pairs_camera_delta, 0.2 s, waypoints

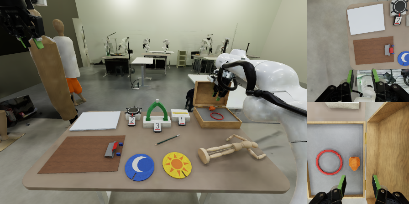R 478 -33 943, -19 85 50, -2 -51 86, 56. L -449 -212 461, -1 79 62, 100 1 1, 39. Camera 555, 1 -89 -46

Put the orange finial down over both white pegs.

R: position x=+0 y=+2 z=+0 rotation rx=-0.2 ry=+0.0 rz=-0.2 grip=+1 | L: position x=+0 y=+0 z=+0 grip=+1
